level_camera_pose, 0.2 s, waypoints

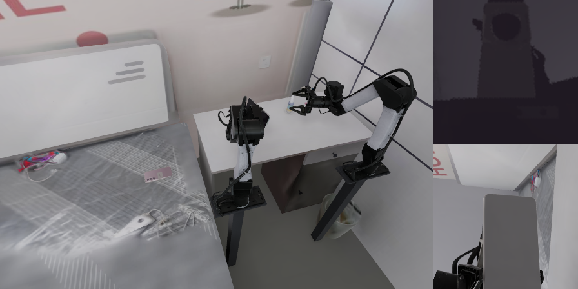R 385 693 988, -98 9 18, 11 99 10, 92. L 203 724 910, 70 15 70, 16 -99 5, 75. Camera 1061, 0 71 70, 100 0 0
R596673497402509518511599510092 L551681477570515570516401505075

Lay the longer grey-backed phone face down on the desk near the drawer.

R589671497400502503502600501092 L566673481583504556504400502034
